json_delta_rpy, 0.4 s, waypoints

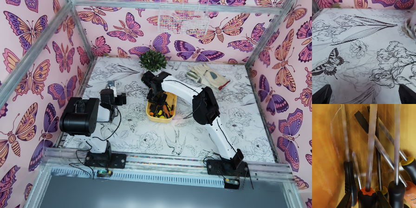R 339 73 38, 12 8 -99, -26 -96 -11, 30. L 379 317 61, 89 5 -45, 5 -100 -1, 88. Camera -198 48 854, 55 2 -84, 6 -100 1

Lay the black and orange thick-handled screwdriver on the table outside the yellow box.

{"right": {"position": {"x": 0.1, "y": -2.0, "z": 2.0}, "rotation": {"roll": -0.4, "pitch": 0.1, "yaw": 0.7}, "grip": 0.00}}
